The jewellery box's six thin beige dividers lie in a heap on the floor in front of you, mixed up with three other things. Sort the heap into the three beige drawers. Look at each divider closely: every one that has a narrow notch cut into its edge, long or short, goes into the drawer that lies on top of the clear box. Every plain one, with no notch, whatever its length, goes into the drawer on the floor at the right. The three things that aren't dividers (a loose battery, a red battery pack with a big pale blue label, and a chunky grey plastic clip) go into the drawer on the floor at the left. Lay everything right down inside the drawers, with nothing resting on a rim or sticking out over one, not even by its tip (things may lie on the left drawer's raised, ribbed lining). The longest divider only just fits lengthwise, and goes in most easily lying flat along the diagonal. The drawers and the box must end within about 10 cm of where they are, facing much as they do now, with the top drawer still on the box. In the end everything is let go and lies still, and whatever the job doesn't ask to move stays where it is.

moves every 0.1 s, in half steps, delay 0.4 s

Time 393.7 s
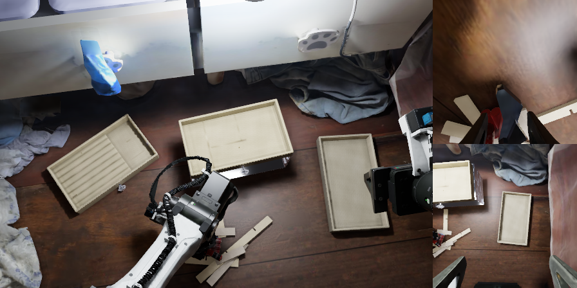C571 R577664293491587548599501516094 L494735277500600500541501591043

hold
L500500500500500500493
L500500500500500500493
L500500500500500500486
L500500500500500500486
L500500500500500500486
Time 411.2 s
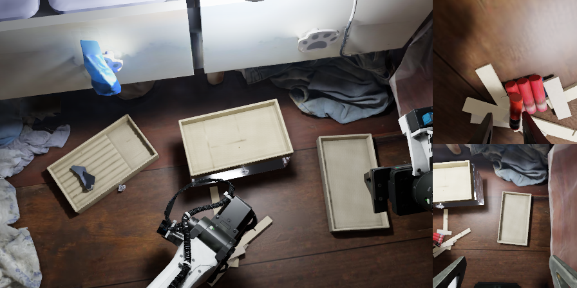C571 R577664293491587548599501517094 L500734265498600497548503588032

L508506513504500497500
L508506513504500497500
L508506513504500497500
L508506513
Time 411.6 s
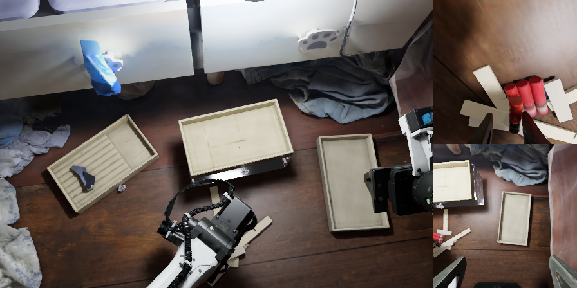C571 R577664293491587548599501517094 L500734265498600498548503588032

L508506513
L507506511
L505504509
L503502504
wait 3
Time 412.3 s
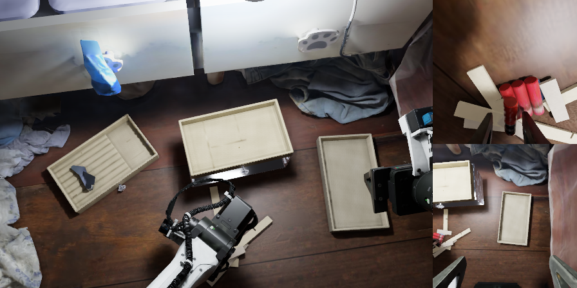C571 R577664293491587548599501517094 L501735267499600499548501588032

hold
L498500500500500500493
L498500500500500500493
L498500500500500500486
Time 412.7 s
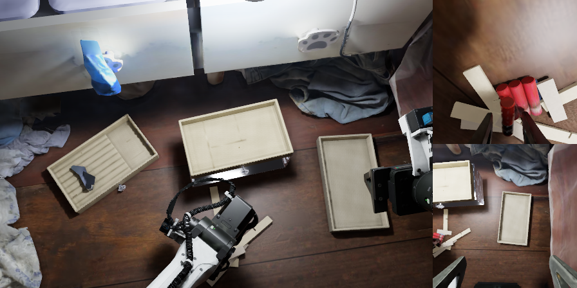C571 R577664293491587548599501517094 L501735267500600500548500588032

L500498500500500500486
L500498500500500500488
L500498500500500500491
L500498500500500500491
L500498500500500500492
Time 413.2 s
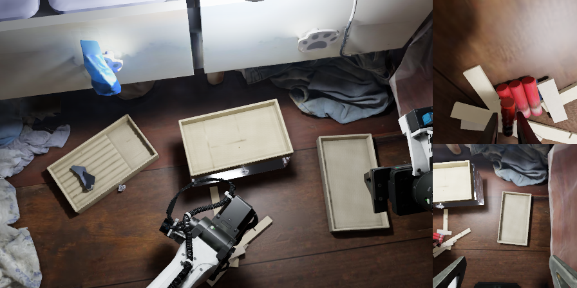C571 R577664293491587548599501517094 L501735267500600500548501588017

L500498500500500500495
L500498500500500500495
L500488500
L500478500
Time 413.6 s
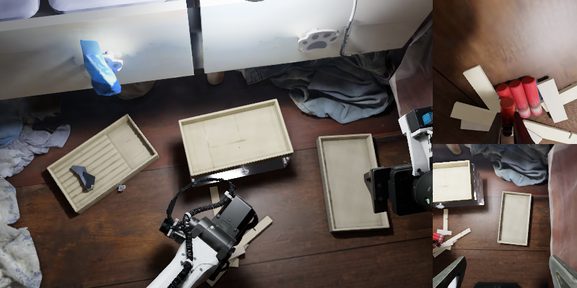C571 R577664293491587548599501517094 L501735267500600500548501588013

L500450500
L500424500
L502422502
L500432502
L496452498
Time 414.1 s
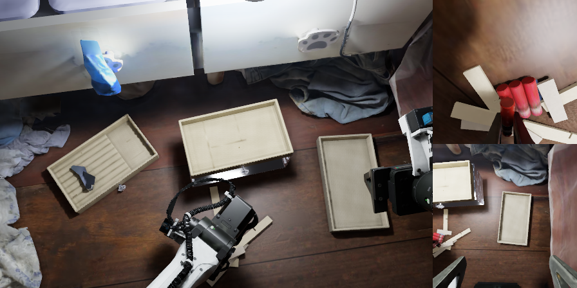C571 R577664293491587548599501517094 L501735267499600499548501588013

L497464496
L500468500
L501468504
L503468504
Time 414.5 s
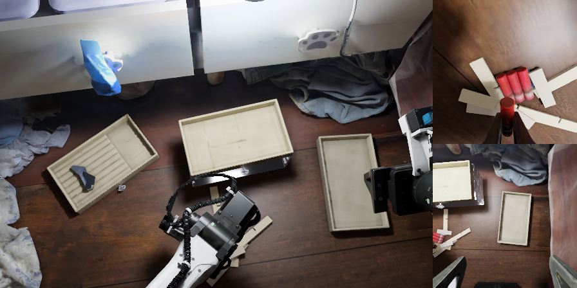C571 R577664293491587548599501517094 L501729267499600499548502588013

L503468504504500497490
L503468504504500497490
L503468504504500497490
L503468506504500497490
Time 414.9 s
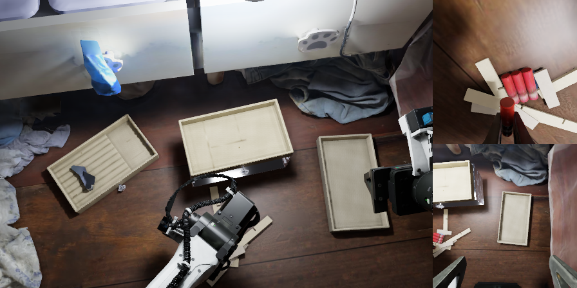C571 R577664293491587548599501517094 L501729266498600497548503588013

L503468506504500497490
L503470504504500497490
L502476502
L502476502
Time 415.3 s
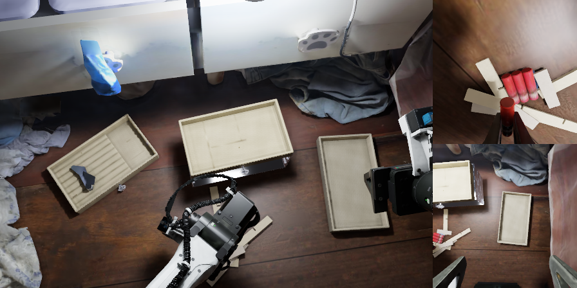C571 R577664293491587548599501517094 L501729266498600497548503588013

L501476504
L501476504
L503476504504500497490
L503476504504500497490
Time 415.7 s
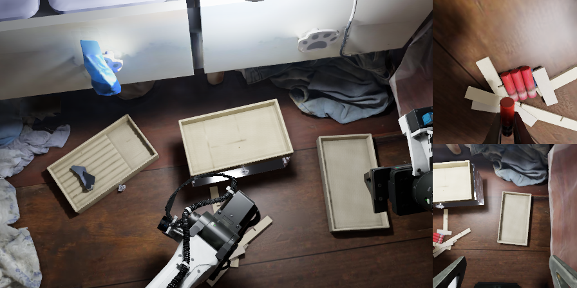C571 R577664293491587548599501517094 L501728267498600497548503588013

L503478504504500497490
L503478504504500497490
L503476504504500497490
L503476504504500497490
L503478504504500497490
L503476504504500497490
L503478504504500497490
L503478504504500497490
L477474519506504497490
L451472536506508497490
L445472538508510497490
L432476542508514499490
L431480540506520501490
L422484543506522501490
L416484546508522503490
L418484546508524503490
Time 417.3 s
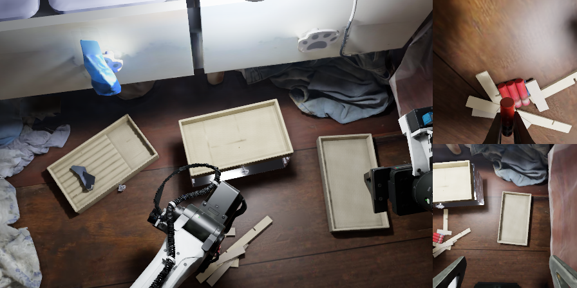C571 R577664293491587548599501517094 L495726271500600499548501588013

L422482547510524503490
L421480555512526503490
L424478563512526503490
L425478569512526503490
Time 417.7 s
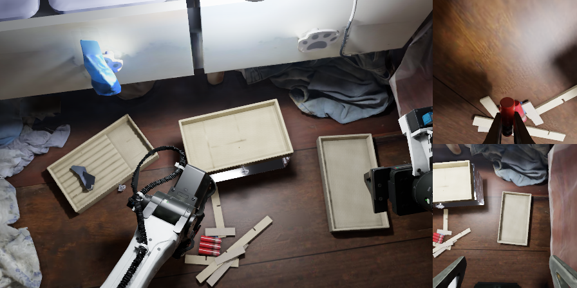C571 R577664293491587548599501517094 L484725277500600500553500585013

L427484572509524505490
L427496568505524507490
L428500564503524506490
L427498566505524507490
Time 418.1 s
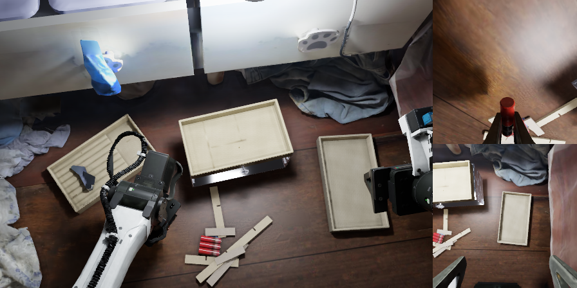C571 R577664293491587548599501517094 L472723284501600503559497581013

L427496566505524507490
L429496566505524507490
L429498566503522506490
L427500566503522506490
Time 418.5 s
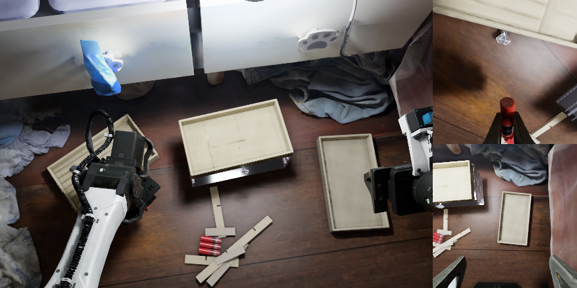C571 R577664293491587548599501517094 L461722295501600507565494576013

L430500564501522506490
L432514558501522506490
L439526553501522504490
L447534542501520504490
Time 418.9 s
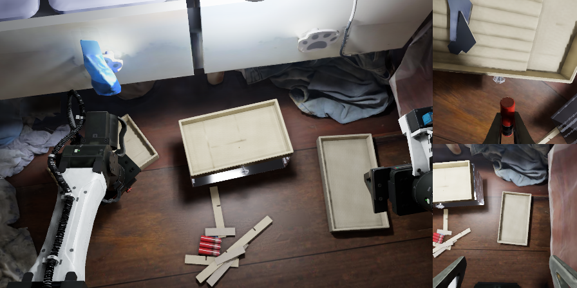C571 R577664293491587548599501517094 L451721305500599510571493570013

L459530535501516504490
L472528529503512504490
L483528526508510503490
L487530525508508503490
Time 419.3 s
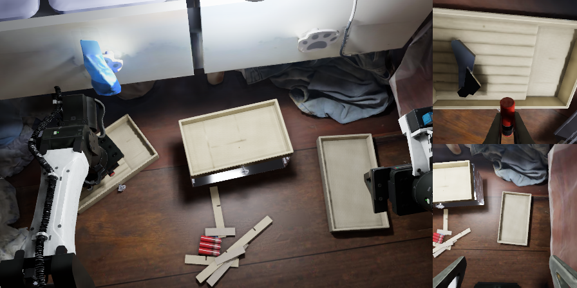C571 R577664293491587548599501517094 L441723314499599511577493564013

L487534521508506503490
L486540514
L487544510
L489542511
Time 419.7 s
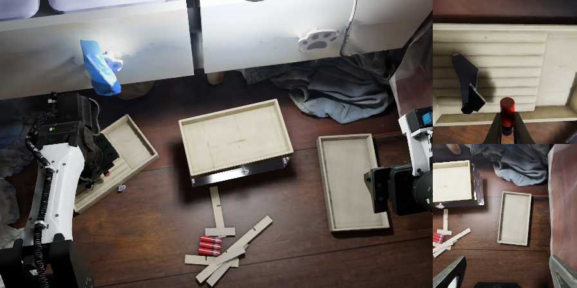C571 R577664293491587548599501517094 L439726315499600509580495560013

L489538511
L489534511
L489530511
L489528509502502502514
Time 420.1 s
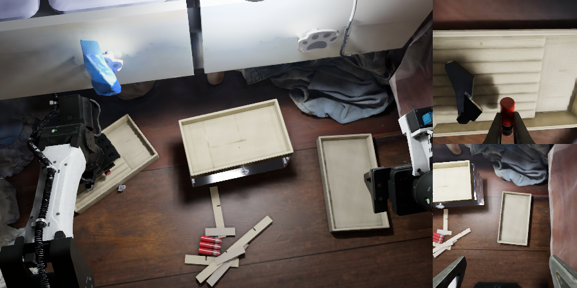C571 R577664293491587548599501517094 L439729316499599511581494559013

L489526507502502502514
L489526507502502502512
L489524505
L489524507
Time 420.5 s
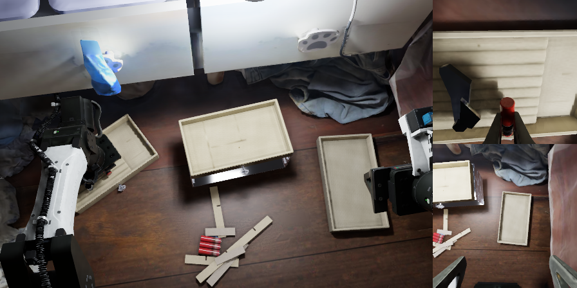C571 R577664293491587548599501517094 L439731316499599511581494559014

L489522507
L489522507
L489522505
L489522505
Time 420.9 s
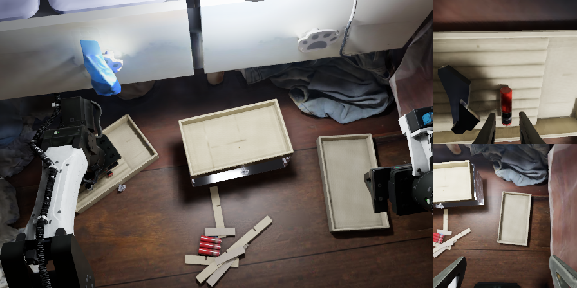C571 R577664293491587548599501517094 L439731317499599512581494558026

L489522505
L489522507
L489522507
L489520505
L490516503
L492516503
L492516503
L492514503
L492514503
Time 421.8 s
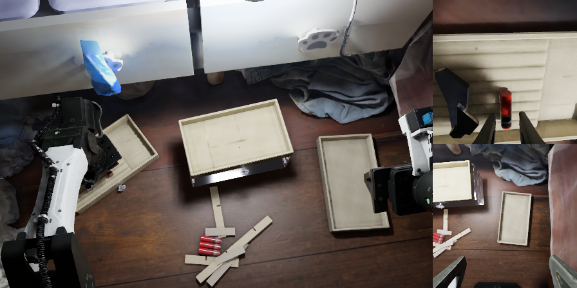C571 R577664293491587548599501517094 L438732317499599512581494558026

L492514503
L492514503
L492514503
L492514503
L492514501
L494510501
L496504501
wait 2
L500464502500502500500
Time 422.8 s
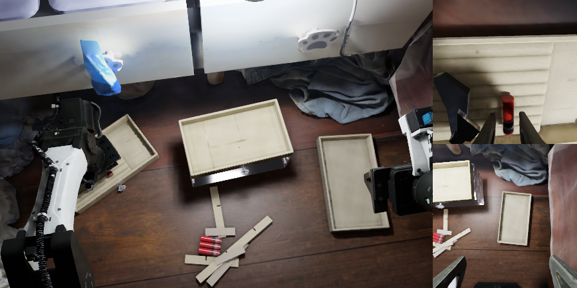C571 R577664293491587548599501517094 L438734317499599512581494558026

L500428502498506500500
L516414484498514502507
L535414462498520502507
L546430437494522501500
L560440425496524503508
L568450424498526504508
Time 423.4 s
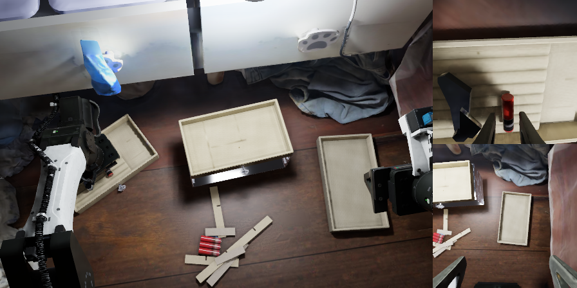C571 R577664293491587548599501517094 L437731318499599512582494556028

L570464422498526504500
L567470428500526504507
L563470433501526504507
L562470439505526505500
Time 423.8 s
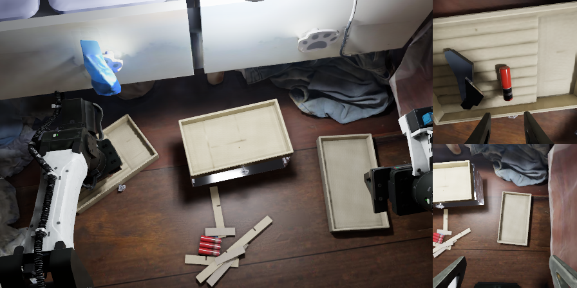C571 R577664293491587548599501517094 L442726311500600509587496549038

L561470443508524503508
L560472441508524503508
L559474443508524503500
L560476441508524503506
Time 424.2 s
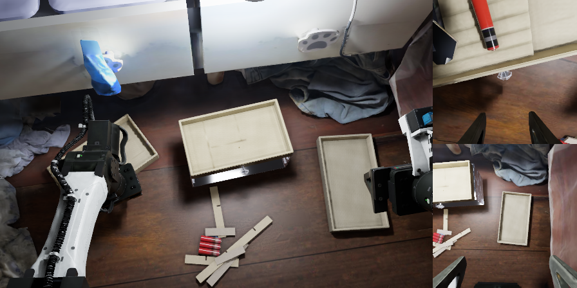C571 R577664293491587548599501517094 L453726297501600503593499537047

L560478441508524503506
L560478441508522503500
L563480445506522503500
L569482450506520503500
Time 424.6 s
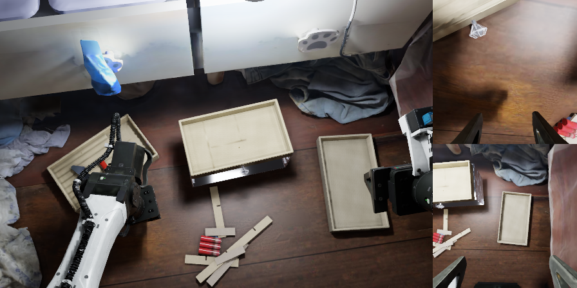C571 R577664293491587548599501517094 L463726286501600501597499525055

L568484454506518503500
L575486467506516501500
L577486483506514501500
L575486495506514499500
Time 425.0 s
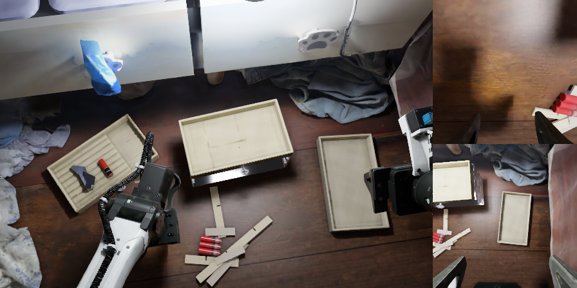C571 R577664293491587548599501517094 L473726276500600499600500510060

L560488505504508500500
L553492514504506499500
L546494516504506499500
L545496514504506499500
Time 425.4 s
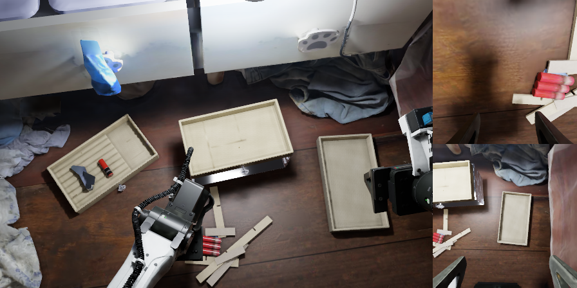C571 R577664293491587548599501517094 L485727269500600498600500497060

L543494513504506497500
L538492515506504497500
L535490514506504497500
L535490512506504497500
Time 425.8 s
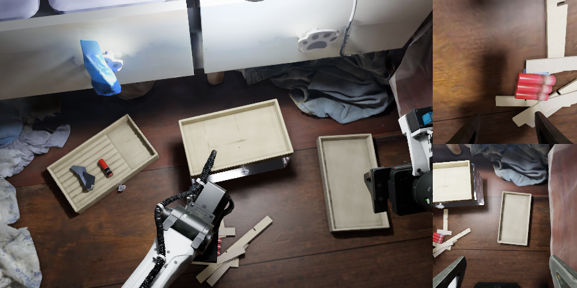C571 R577664293491587548599501517094 L492729270499600497600501491060

L535490512504504497500
L533488512504502497500
L527488511504502497500
L523488509504502497500
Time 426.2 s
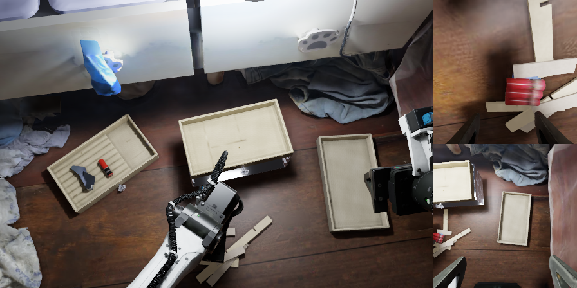C571 R577664293491587548599501517094 L495731270498600497599501487060

L519486508504500497500
L519484508504500497500
L519484506504500497500
L519484506504500497500
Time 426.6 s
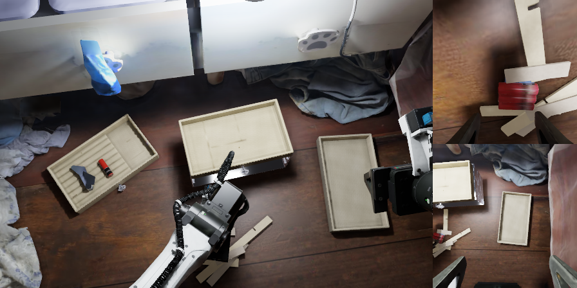C571 R577664293491587548599501517094 L497732271498600497599501486060

L517484506504500497500
L517484506504500497500
L517484506504500497500
L517484506
L517484506
L515484506
L510488503
L502492500
L500494498
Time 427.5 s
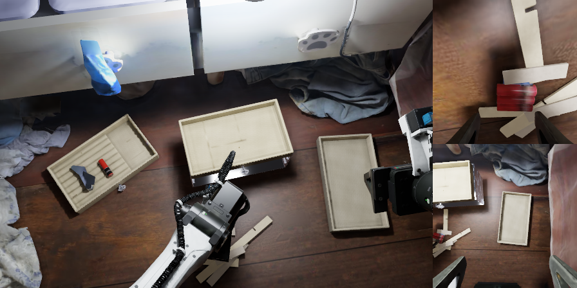C571 R577664293491587548599501517094 L498732271499600497599501485060

L500494498
L500494498
L500494498
L500494498
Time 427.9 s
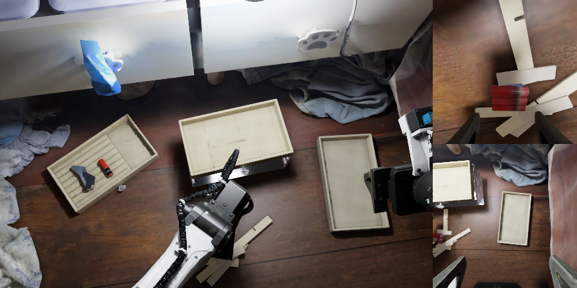C571 R577664293491587548599501517094 L500731272500600499599500485060

L499496496
L497498494
L497498496
L497498496
L497498496
L497498496
L497498496
L497498496
L500510496504500500500
L502524498508500499500
L502536498508500499500
L498542502508500499500
L499540508508500499500
L499540510506500501500
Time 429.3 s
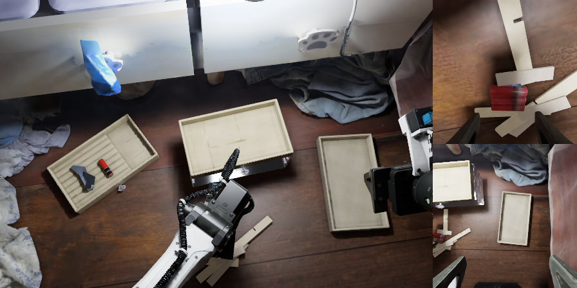C571 R577664293491587548599501517094 L500731272500600499599500486060

L497542508
L496544503
L492542499
L492536499
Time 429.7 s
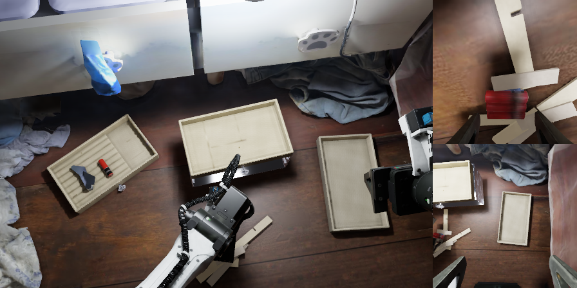C571 R577664293491587548599501517094 L501735271501600501599499485060

L492530501504500502493
L492526501504500502493
L492524499501500504486
L492520499501500504486
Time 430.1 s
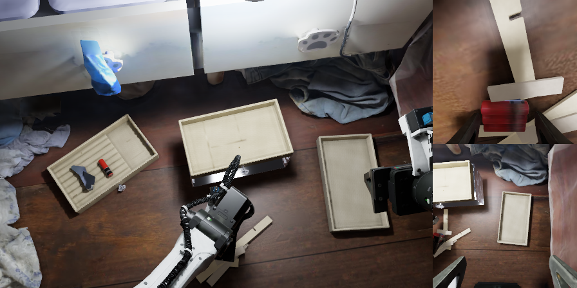C571 R577664293491587548599501517094 L501738272502600501599499485060

L492520499501500504486
L492520499501500504486
L492520499501500504493
L492520499501500504493
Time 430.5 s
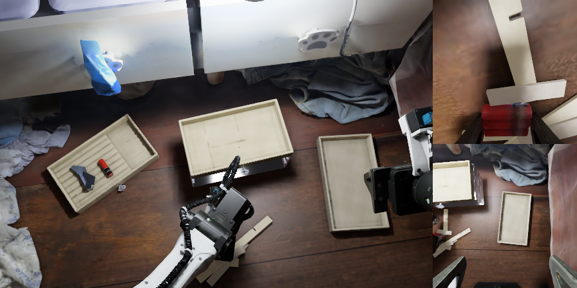C571 R577664293491587548599501517094 L501739272502600502599498485048

L492500499501500504493
L492480499
L492452499
L492426499
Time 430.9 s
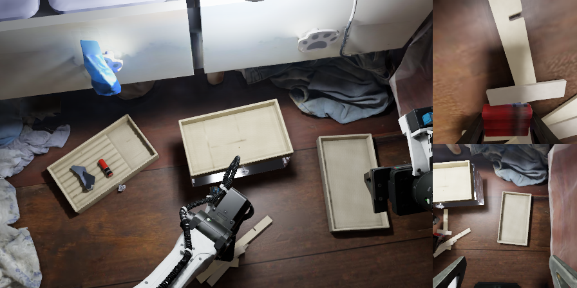C571 R577664293491587548599501517094 L501739272502600502599498485047

L494424501
L498430504
L496450501
L496464500
L498468502
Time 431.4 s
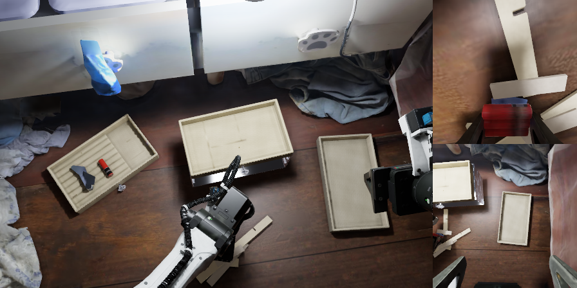C571 R577664293491587548599501517094 L500736272500600501599500485047

L499466506
L501468506506500499490
L501468508506500497490
L501466508506500497490
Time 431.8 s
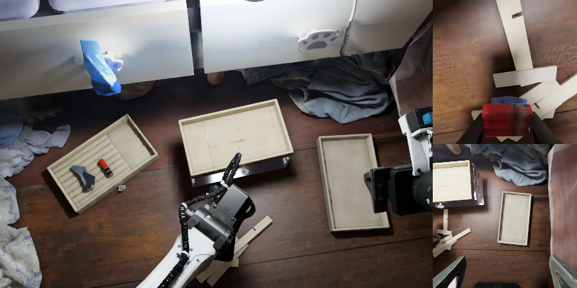C571 R577664293491587548599501517094 L500733271500600500599500485047

L501468508506500497490
L501468508506500497490
L501468508506500497490
L501468508506500497490
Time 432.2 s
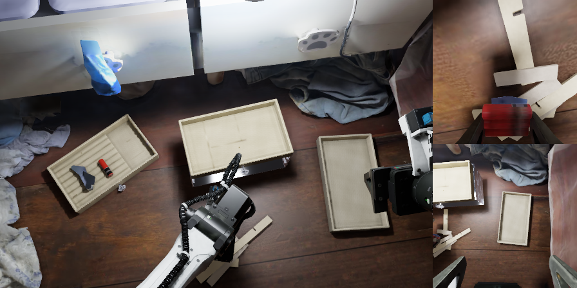C571 R577664293491587548599501517094 L500733271499600500599501485047

L501468508506500497490
L501470508506500497490
L501478506
L498490504
L498498500
L498500502
hold
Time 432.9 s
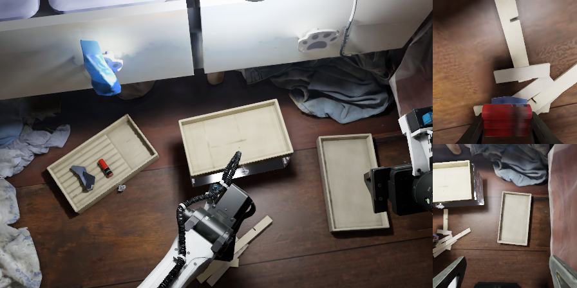C571 R577664293491587548599501517094 L500729272501600502599499485047

hold
L498460504504508502490
L498418504508516503490
L481390526514526502490
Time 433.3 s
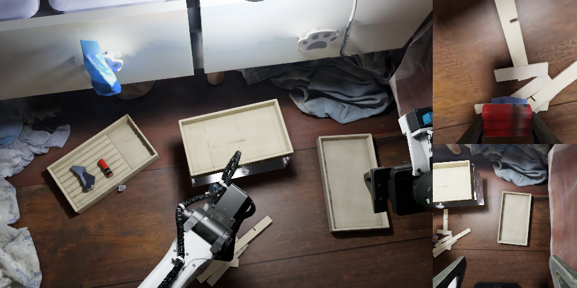C571 R577664293491587548599501517094 L500729272501600503599499485047

L461382542516534502490
L441426551509534507490
L426470559505530511490
L426502559503530512490
L448512544501526510490
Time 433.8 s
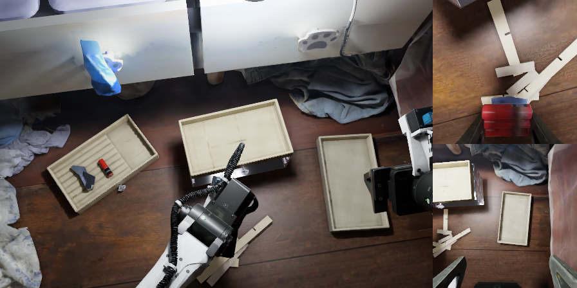C571 R577664293491587548599501517094 L501716275503600509598499479047

L457514553503526508490
L456518563503528506490
L446522578505528507490
L458522567505522505490
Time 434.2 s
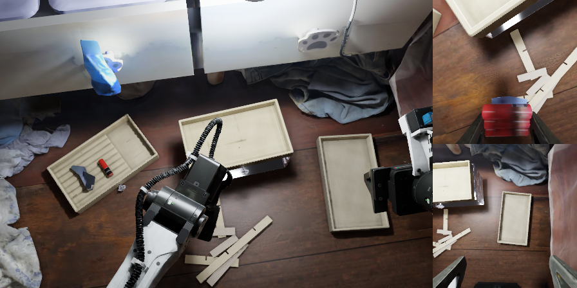C571 R577664293491587548599501517094 L490707284502599515595503469047

L463520570512524503490
L464518578518526502490
L454516595524528501490
L464518584520522500490
